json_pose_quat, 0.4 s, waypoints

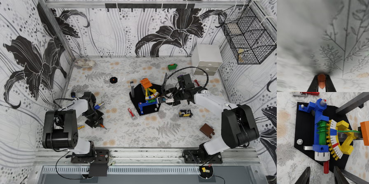R 312 -111 104, 26 59 -76, 85 23 47, 40. L 178 277 14, -12 -23 -97, 83 -55 3, 10. Camera -125 39 903, 52 1 -86, 0 -100 -1
{"right": {"position": [0.312, -0.111, 0.104], "rotation": [0.061, -0.521, -0.781, -0.340], "gripper": 0.040}, "left": {"position": [0.178, 0.277, 0.014], "rotation": [0.073, 0.874, 0.468, -0.109], "gripper": 0.010}}

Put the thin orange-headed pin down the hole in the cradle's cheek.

{"right": {"position": [0.307, -0.162, 0.133], "rotation": [0.061, -0.498, -0.783, -0.369]}, "left": {"position": [0.194, 0.263, 0.075], "rotation": [0.062, 0.899, 0.427, -0.074], "gripper": 0.000}}
